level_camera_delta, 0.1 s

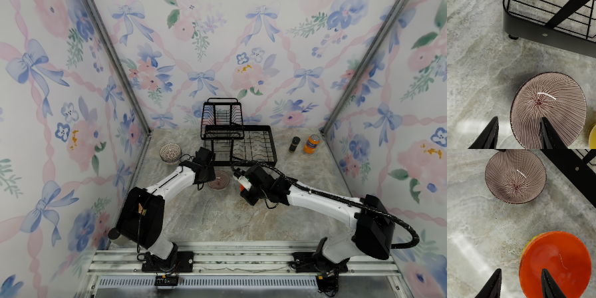R 96 753 370, -37 84 40, 66 -6 75, 41. L -79 783 464, 12 89 44, 97 -21 15, 39. Camera 882, 0 78 63, 100 0 0

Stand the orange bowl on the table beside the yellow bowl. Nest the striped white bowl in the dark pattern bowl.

R502521499502501500499 L500519499500500500501
